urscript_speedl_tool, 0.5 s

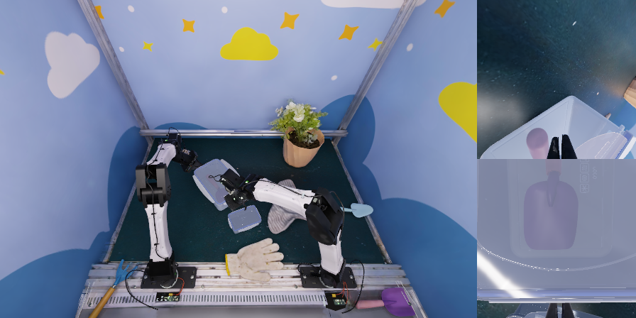R -9 795 409, -21 94 28, 81 1 59, 0. L -182 817 621, 63 75 19, 61 -63 48, 0. Camera 876, 1 77 64, 100 -1 0

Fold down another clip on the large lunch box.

speedl(in_tool([0.050, -0.003, -0.013, 0.02, 0.17, 0.01]), a=5) # right
rq_move(255) # right
speedl(in_tool([-0.026, -0.001, 0.008, 0.00, -0.10, -0.06]), a=5) # left
rq_move(255) # left
